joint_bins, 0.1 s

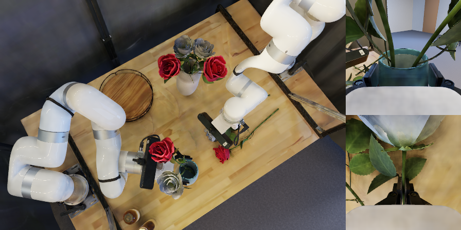R joints 198 -16 -183 45 0 39 9, -112 -161 30, 2 -18 -98, 99 13 0, 3. L joints 47 67 -49 20 41 -76 54, -204 123 183, -65 -76 -3, -76 65 0, 78. Camera -252 230 1258, 23 -15 -96, -55 -84 0

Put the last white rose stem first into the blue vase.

128 131 128 128 128 131 128 0 128 128 128 128 128 128 128 191
